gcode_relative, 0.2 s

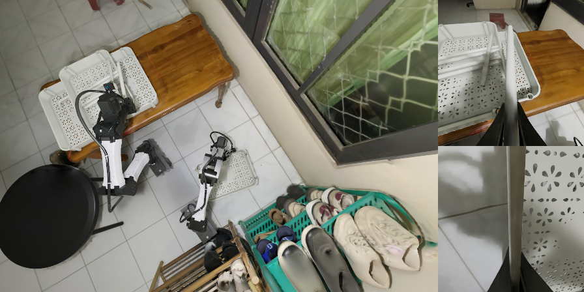R 357 9 83, 8 -12 -99, -33 -94 9, 4. L 121 440 614, 33 72 -61, 92 -38 6, 16. Camera 236 -124 1402, 12 16 -98, 79 -62 0

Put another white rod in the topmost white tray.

T1 G91 G1 X3.6 Y-0.1 Z-0.2 A-0.1 B-0.3 C-5.4 S0.0
T2 G91 G1 X-9.8 Y27.4 Z-0.5 A1.1 B-0.1 C5.3 S0.0
